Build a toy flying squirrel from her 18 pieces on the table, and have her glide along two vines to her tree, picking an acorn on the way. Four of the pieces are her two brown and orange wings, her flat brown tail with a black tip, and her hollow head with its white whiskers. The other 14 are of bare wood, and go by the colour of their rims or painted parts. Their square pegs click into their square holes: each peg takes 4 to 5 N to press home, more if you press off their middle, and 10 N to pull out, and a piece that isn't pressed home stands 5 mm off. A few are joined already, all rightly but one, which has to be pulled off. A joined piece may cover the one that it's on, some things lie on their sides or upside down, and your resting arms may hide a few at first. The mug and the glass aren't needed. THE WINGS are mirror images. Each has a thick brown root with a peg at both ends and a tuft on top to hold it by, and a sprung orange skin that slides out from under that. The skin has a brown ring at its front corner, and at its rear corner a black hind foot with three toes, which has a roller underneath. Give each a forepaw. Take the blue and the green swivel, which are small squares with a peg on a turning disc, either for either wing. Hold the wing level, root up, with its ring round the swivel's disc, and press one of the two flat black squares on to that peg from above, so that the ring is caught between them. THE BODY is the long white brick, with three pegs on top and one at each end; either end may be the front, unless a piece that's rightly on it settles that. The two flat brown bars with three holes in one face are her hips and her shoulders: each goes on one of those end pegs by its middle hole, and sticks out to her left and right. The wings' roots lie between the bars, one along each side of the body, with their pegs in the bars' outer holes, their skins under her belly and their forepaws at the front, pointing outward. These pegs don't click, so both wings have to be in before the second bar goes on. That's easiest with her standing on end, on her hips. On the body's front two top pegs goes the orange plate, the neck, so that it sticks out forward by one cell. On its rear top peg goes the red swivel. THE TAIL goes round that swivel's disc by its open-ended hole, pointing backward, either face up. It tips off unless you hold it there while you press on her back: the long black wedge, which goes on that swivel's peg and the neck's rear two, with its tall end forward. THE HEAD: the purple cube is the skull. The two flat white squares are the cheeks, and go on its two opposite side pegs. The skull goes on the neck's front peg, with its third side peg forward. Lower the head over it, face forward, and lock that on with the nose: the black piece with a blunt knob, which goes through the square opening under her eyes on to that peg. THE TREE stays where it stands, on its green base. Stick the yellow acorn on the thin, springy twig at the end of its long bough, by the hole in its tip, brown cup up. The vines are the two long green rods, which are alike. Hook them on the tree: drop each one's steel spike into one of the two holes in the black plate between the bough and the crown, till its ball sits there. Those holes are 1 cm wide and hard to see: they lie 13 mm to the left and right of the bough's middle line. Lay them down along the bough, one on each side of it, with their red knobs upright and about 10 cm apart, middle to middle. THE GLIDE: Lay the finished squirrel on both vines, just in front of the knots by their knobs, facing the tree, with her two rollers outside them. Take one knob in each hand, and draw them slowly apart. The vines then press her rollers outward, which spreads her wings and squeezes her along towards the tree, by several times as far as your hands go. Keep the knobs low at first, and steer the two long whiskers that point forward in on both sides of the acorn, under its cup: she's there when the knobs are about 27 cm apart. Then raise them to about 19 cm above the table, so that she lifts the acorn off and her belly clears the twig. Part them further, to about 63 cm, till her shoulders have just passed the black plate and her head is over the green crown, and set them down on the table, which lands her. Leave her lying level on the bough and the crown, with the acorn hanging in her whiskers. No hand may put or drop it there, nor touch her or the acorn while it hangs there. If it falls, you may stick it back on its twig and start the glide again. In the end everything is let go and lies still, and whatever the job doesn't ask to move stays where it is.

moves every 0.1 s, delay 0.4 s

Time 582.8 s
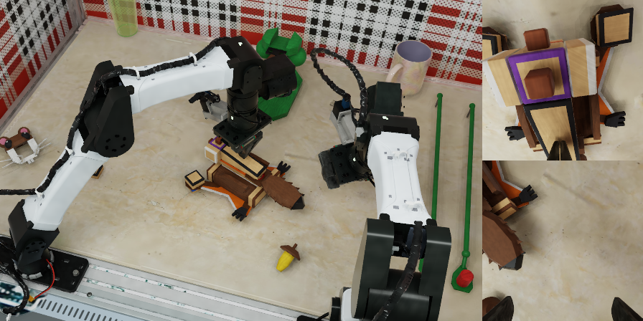C550 R550701415486588545595499531079 L502714434502600499570499571003

L500502500
hold
L500502500
L500502500
L500502500
R495503499502495501505 L499498501
R490506498503490502505 L500495501
R476514495508476505500 L499492500496498497500
R464517493512464508500 L497491497493495494500
R456519493516456510500 L496491495489493491500
R452516497518453511500 L496488495488491488500
R458514504517463509500 L497485495488491487500
R464513508514473507500 L498486495489492487500
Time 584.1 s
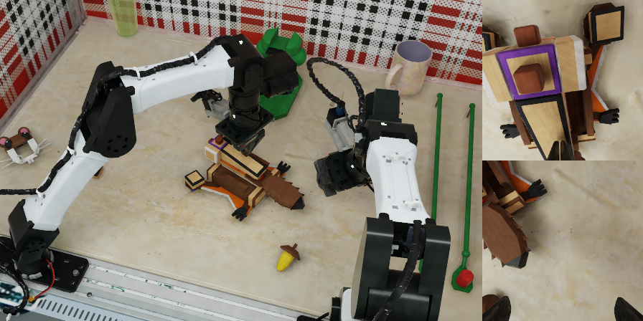C550 R547705413479588543591501541083 L504713435504600499570498571003

R475509509510484505500 L500486495491494489500
R483504510508491504500 L500486495493495490500
R490500508505495503500 L500486496495497493500
R493499504503496502500 L500486495497498494500
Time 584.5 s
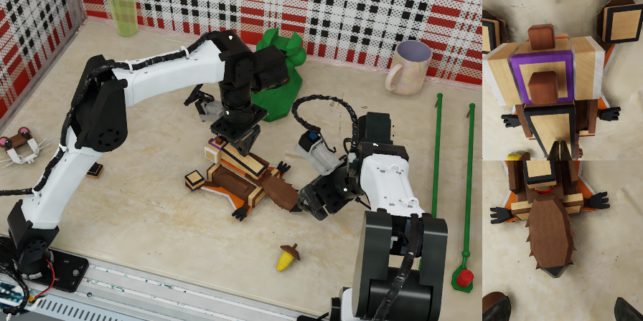C550 R535714411456581539569503573083 L503713435512599490564500577003

R495499501502497502500 L500486496498499495500
R496498499501498502500 L500486496498500495500
R496498499501498503500 L499486496498500495500
R496499498500498503500 L499486496498500496500
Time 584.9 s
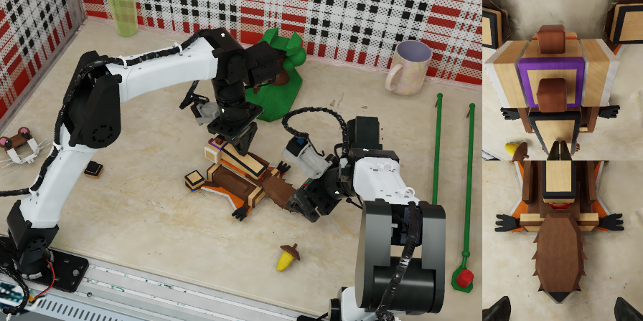C550 R531716414451577540562499579083 L502713435517597486560501580003

R496499498500498503500 L499487496499500496500
R496499498500498502500 L499487496499500496500
R496499498 L499487497499500496500
R496499498 L498487496499500496500
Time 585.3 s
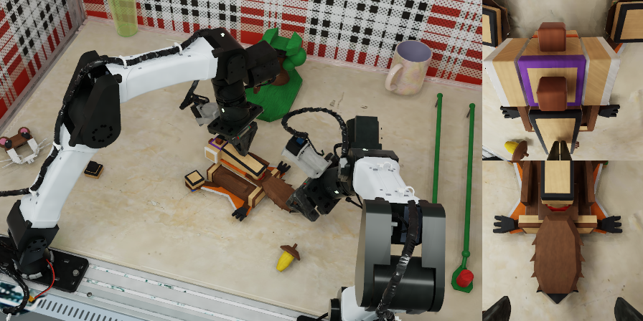C550 R530716414451577540562498579083 L503713435518597485560501580003

R496499498 L498486496499500496500
R496499498 L499486496499500496500
R496499498 L498487496499500496500
R497500498 L498486496499500496500
R498500498 L499486496499500496500
R499500498 L499486496499500496500
L498486496499500496500
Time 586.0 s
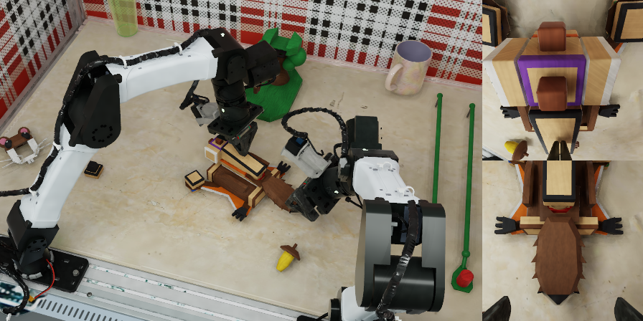C550 R530716414450577540561498579083 L503713435518597485560501580003

L499486496499500496500
L498486497499500496500
L498486497499500496500
L499486496499500496500
L498486496499500496500
L498486496499500496500
L499486496499500496500
L498486496499500496500
L498486496499500496500
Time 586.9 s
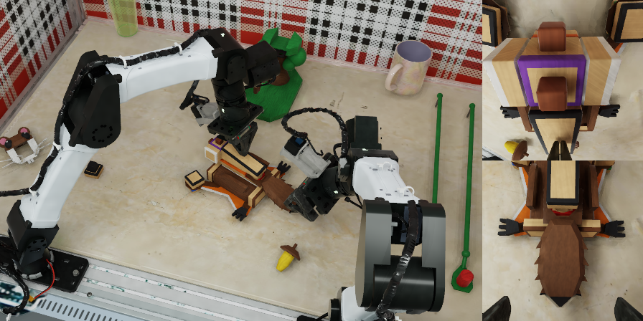C550 R529715414449576540560499580083 L503713435518597485560501580003

R499504501 L498486497499500496500
R497507502 L499486496499500496500
R493514506499501501500 L498486496499500496500
R491517509 L498486496499500496500
R492516511 L499486496499500496500
R494511512 L498486496499500496500
R496507514502503500500 L499486496499500496500
R496507513502503499500 L498486496499500496500
R498507511501503499500 L498486496499500496500
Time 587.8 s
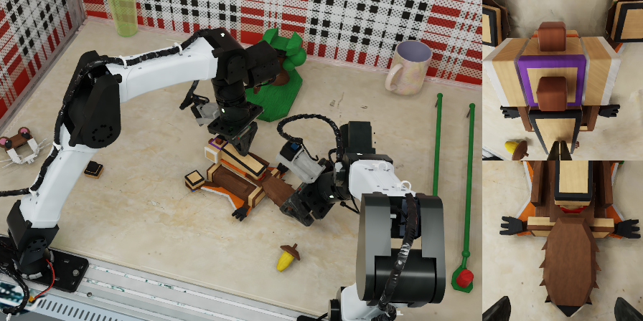C550 R527720413447576537559502581083 L503713435518597485560501580003

R499507510501503498500 L498486496499500496500
R500508510501504498500 L499486496499500496500
R499509510501503498500 L498486496499500496500
R500508509501503498500 L499488497499500496500
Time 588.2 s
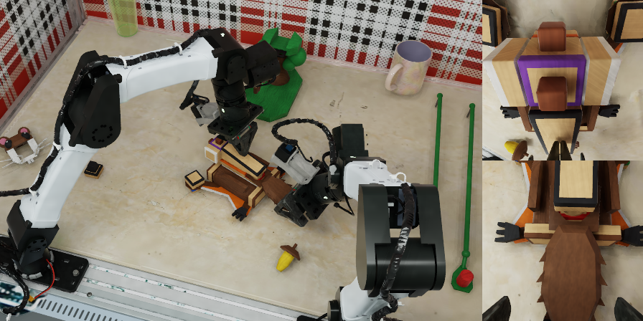C550 R524722415446575537558502581083 L503713435518597485560501580003

R501506509501503498500 L498490497499500497500
R502504508501504498500 L499492498499500497500
R503504507501503498500 L499492498
R503504506500503498500 L499492498
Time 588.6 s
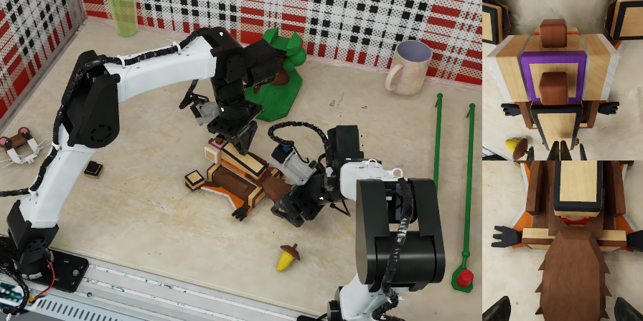C550 R523724416445575537558502581083 L503711434519597485560501580003

R503504506500503498500 L499491498
R503503506500503498500 L499491498499500497500
R504502506501503498500 L499491498499500497500
R503502506501503498500 L499491498
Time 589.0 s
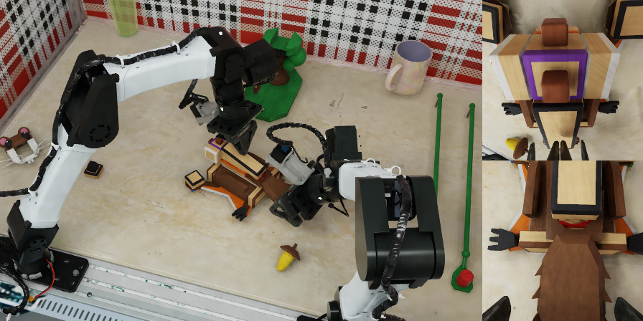C550 R523725417445575538558502581083 L503711434519597485560501580003

R503502506501503498500 L499491498
R503503505500503498500 L499491498
R503503505500503497500 L499492499
R503503505500503497500 L499494499
R504503505500503498500 L500498499
R504502505500503498500
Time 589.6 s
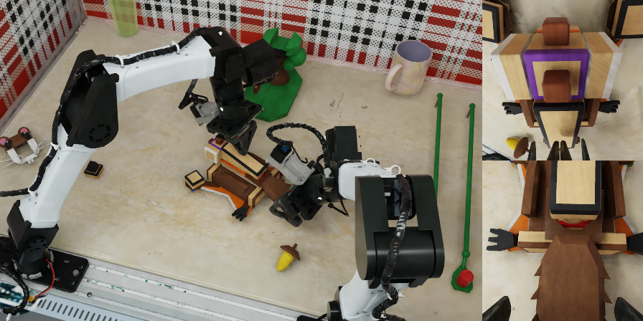C550 R523725417445575538559502581083 L503711434519597484560501580003

R504502505500503498500
R504502505500503498500
R504502505500503498500
R504502505500503498500
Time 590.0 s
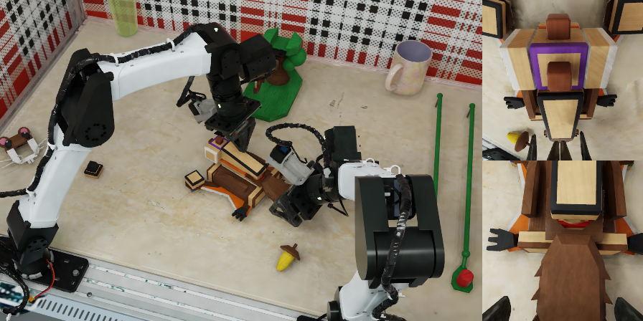C550 R522725417446575538559502581083 L502709434522596484560500580003

R504502505500503498500
R503501505
R501500504
R501499504
R500499504
R500499503
R500499503
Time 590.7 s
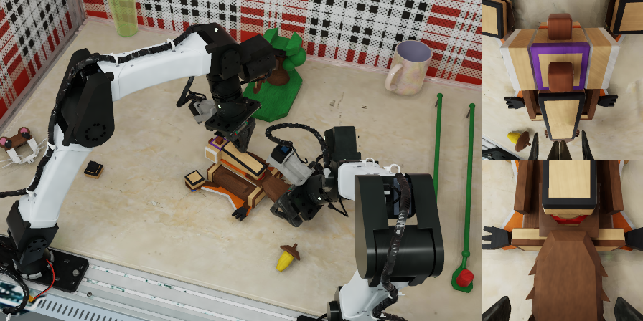C550 R523726417448576538560502580083 L502709434521596484560500580003

R500498503
R500498503502500500460
R500498503502500500460
R500498503501500500460
R500498502501500500460
R500498503501500500460
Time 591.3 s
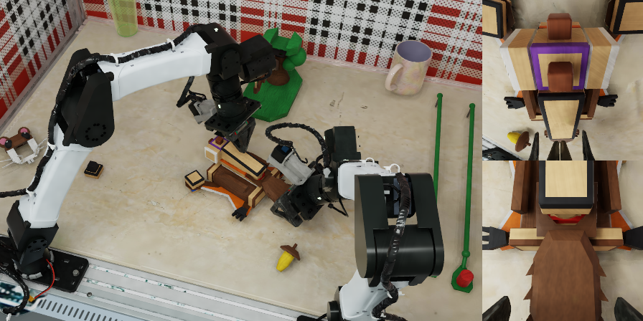C550 R523726417448576538561502579074 L502709434522596484560500580003

R500498502501500500460
R500498503
R500498503
R500498503
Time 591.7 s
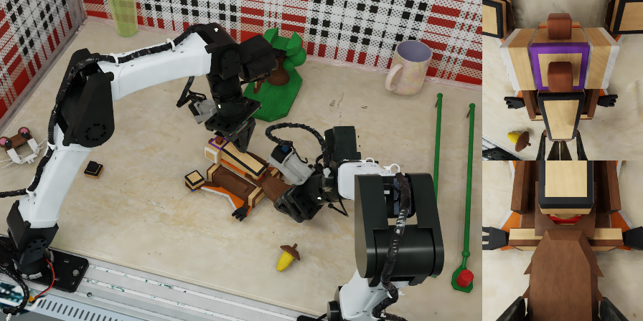C550 R523726418448576538561501579060 L502709434522596484560500580003

R500498503
R500498503
R500498502
R500498502
R500498502
R500498502
R500498502
R500498502
R500498502
R500498502
R500499502
R500499502
R500498502
R500499502
R500499502
R500499502
R500499502
R500499502
R500499502
R500499502
R500499502
R500499502
R500499502
R500499502
R500499501
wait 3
R500498500
R500498500500500499490
R500497500499499497490
R500496500498499495490
R500495500496499494490
R500495498495499494490
R500495497495499494490
R500496495495499494490
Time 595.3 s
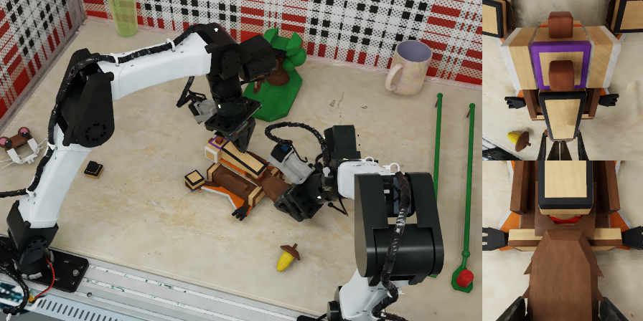C550 R524726418449577539561501579060 L502709434522596484560500580003

R500496495495498494490
R499496495494498494490
R499496494494498493490
R500497494494498493490
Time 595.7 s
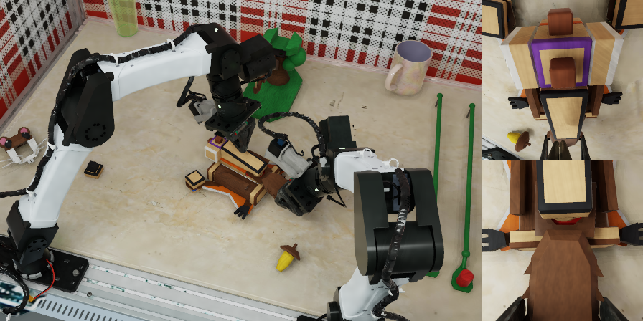C550 R524724419454581536561499579060 L502709434522596484560500580003

R500497493493498493490
R500497492493499494490
R500498492493499494490
R500499491493499495490
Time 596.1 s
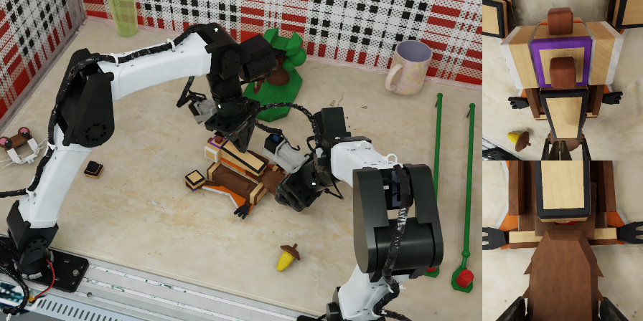C550 R524722420460585533561498580060 L502709434522596484560500580003

R499500491494499496490
R499502491494499497490
R498502491495499497490
R498503491494499498490
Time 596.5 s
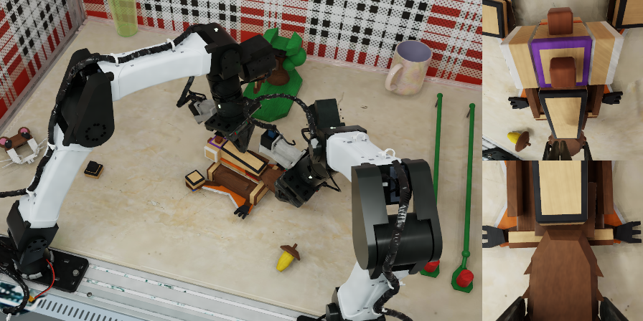C550 R524721420465589530560497580060 L502709434522596484560500580003

R498503491495500498490
R499503490495500499490
R500503489495500499490
R500503490495500499490
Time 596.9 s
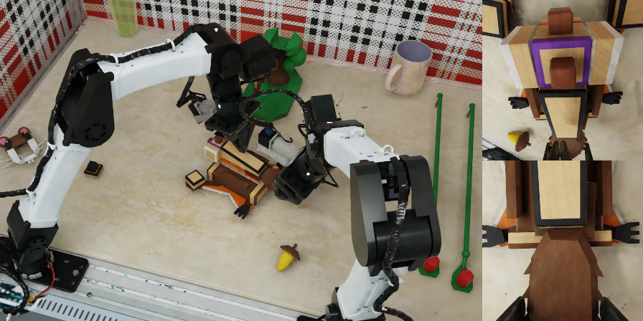C550 R524720421467590529559496580060 L502709434522596484560500580003

R500503490495500499490
R500503490495500499490
R500503489495500499490
R500504489495500499490
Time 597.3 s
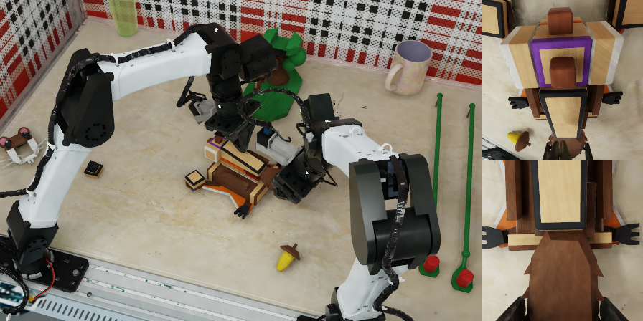C550 R524720421468590528559496580060 L502709434522596484560500580003

R500503490496499499490
R500503491496499499490
R500503491496499499490
R500503492496499499490
R500503492496499499490
R500503492496500499490
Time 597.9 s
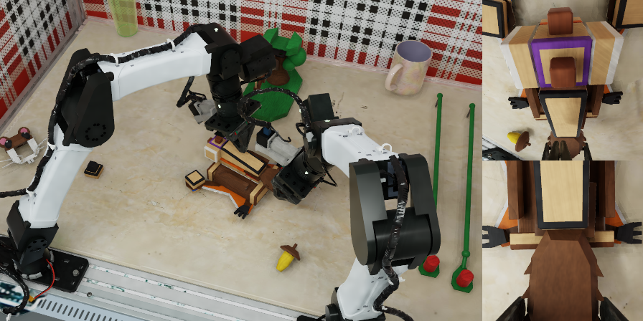C550 R523720420468591527559497580060 L502709434522596484560500580003

R500503492497500499490
R500503492497500499490
R500503492497499499490
R500503492497499499490
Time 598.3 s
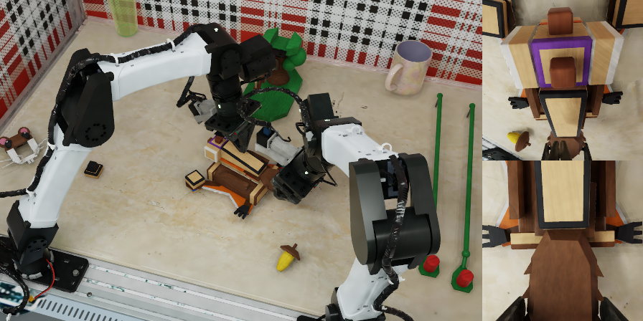C550 R523720420468591527559497580060 L502709434522596484560500580003

R501503492497499499490
R501503492497499500490
R500503492497499500490
R500503492497499499490
R500503492497499500490
R500503492497499500490
R500503492497499500490
R500503492497499499490
R500503492497499500490
R501503493497499500490
R501503493497499500490
R501503494497498500490
R502503496498498500490
R502503497498497501490
R502502498499496501490
R501501499499496501490
R502501499499496501490
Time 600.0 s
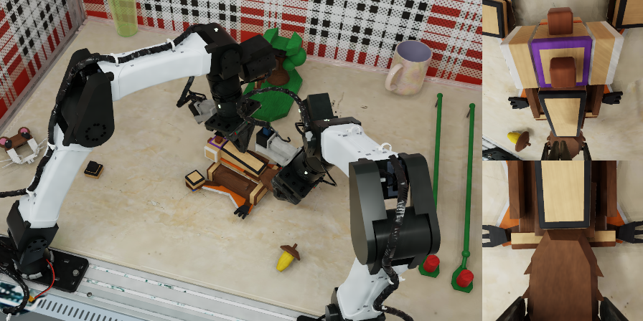C550 R523720420468591527559497580060 L502709434522596484560500580003

R501501499499497502490
R501501497498497502490
R501501497498498502490
R500501497
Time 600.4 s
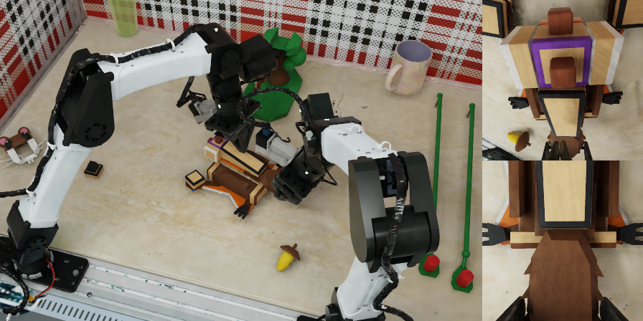C550 R524721421468591526557497582060 L502709434522596484560500580003

R500501496
R500501496
R500501496
R500501495
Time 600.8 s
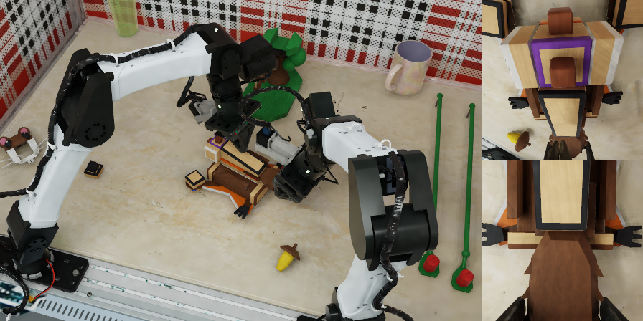C550 R524721421467591526556497583060 L502709434522596484560500580003

R500501495
R501501496
R501501496
R501501496
R500501496
R500501496
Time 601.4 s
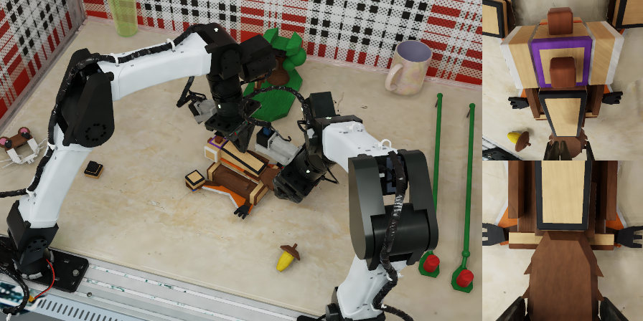C550 R524721421466591526556497583060 L502709434522596484560500580003

R500501497
R501501497
R501501497
R501501497
R500501497
R500501497
R500501498
R500501498
R501501498
R501501498
R500501498
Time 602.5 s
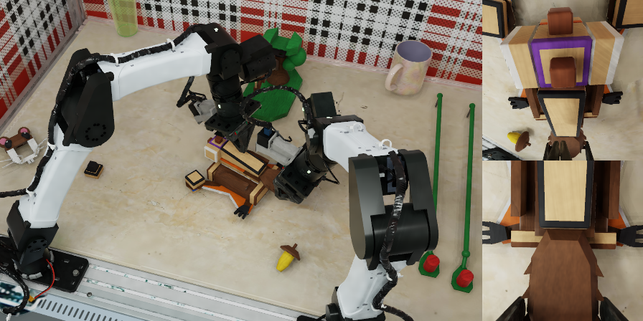C550 R524721421466591525555498583060 L502709434522596484560500580003

R500501498
R500501498
R500502498
R501502497
R501503497
R501504497
R501505497
R501505497
R501505497
R501505496
R501505496
R501505496
R500505496
R500505496
R500504497
R500503498
R500503498
R500503498
R500503498
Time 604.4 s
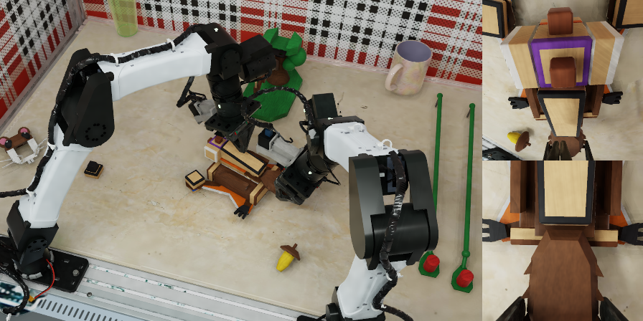C550 R524721420466591524555499583060 L502709434522596484560500580003

R500503498
R500502499
hold
hold
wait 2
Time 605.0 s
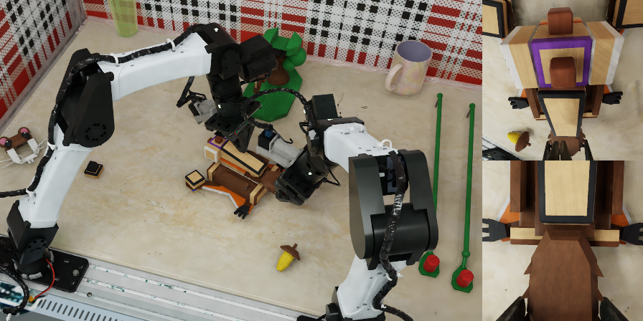C550 R524722420465591524555499583060 L502709434522596484560500580003

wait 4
R500500500 L500501501
L500503502500499500500
L500506503500497500500
L501509505500496500500
L501511506500496499500
L502510507501496499500
L501508506501496499500
L501504506501497499500
L494516504500497504500
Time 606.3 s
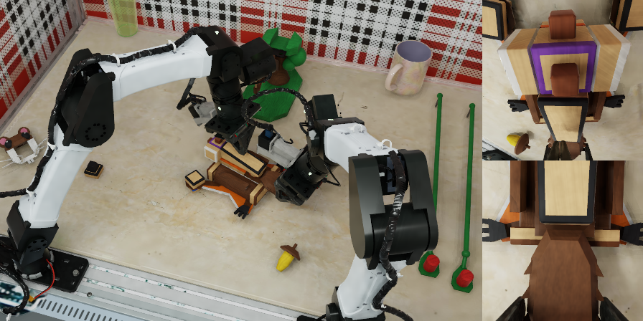C550 R524722420465591524555499583060 L502711434521596484559500581003

L487530502499497509500
L487530502498497509500
L481540501497497514500
L475548500497498517500
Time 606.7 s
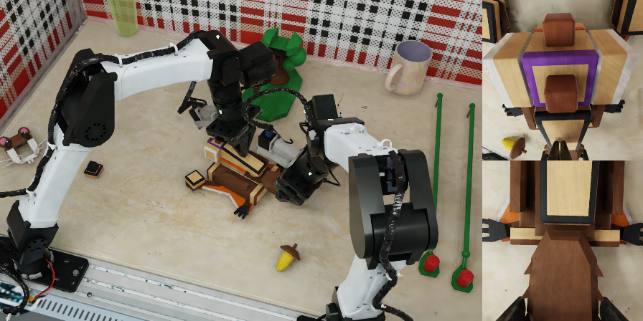C550 R524722420465591524555499583060 L503713434522596484558500581003

L473551499496498519500
L470554499496498521500
L467559498496498523500
L464562497495498525500
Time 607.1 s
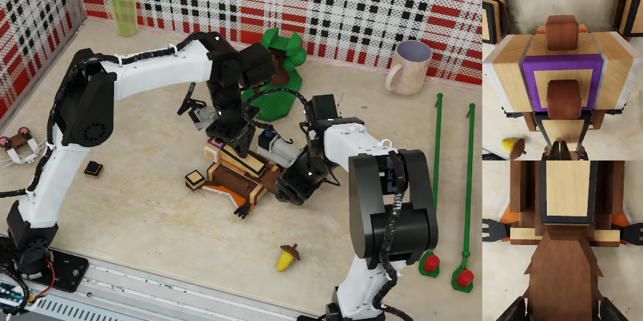C550 R524722420465591524555499583060 L503714434522596484558500582003

L464562497495498525500
L463563497495498526500
L463563497495498526500
L463563497495498525500
L463563497495498525500
L463563497495498526500
L463563497495498526500
L463563497495498525500
L463562497495498525500
L463563497495498526500
L463563497495498526500
L463563498495498525500
L463562497495498525500
L463563497495498525500
L463563497495498526500
R500500500 L500500500500500500500
hold
L498503499
L497504500
L497503500
L499501500500500501500
L501500500500500500500
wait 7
R500500500
hold
hold
hold
hold
hold
R500500500500500500520 L500493501500500500540
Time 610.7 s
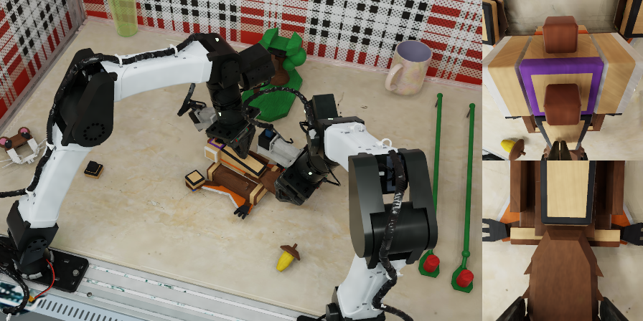C550 R524722420465591524555500583060 L503714434523596484558500582003

R499500500500500500520 L499487500500500500540
R502493498500500501518 L492478502501500500540
R503483497 L484472504501501501540
R504475495 L462479510502502502535
R505469494500499503500 L444485518503503502516
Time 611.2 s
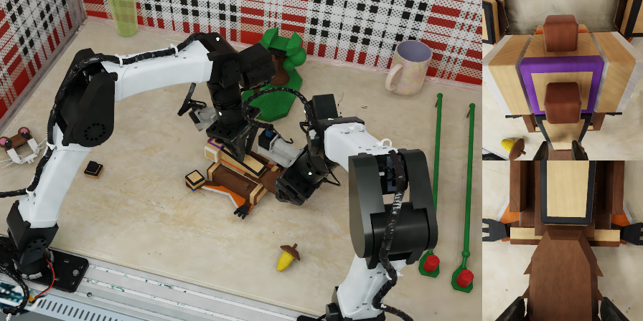C550 R525722420466591524556499583070 L503714434523596484558500582031

R503472498501499503500 L429492522504505503500
R500480499501498503500 L427492524506506502500
R498488499500498503500 L431494524508508501500
R498490500500498503500 L433497523509510501500
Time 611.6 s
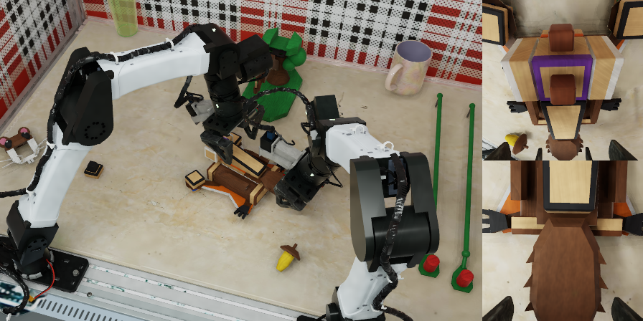C550 R526721418468592523556499583079 L499710436521596483558502582084

R498489501500499504500 L433498523509510501500
R497489502501499504500 L432499524509511501500
R497489502501499504500 L431500522509511502500
R497489503501499504500 L430500520509511502500
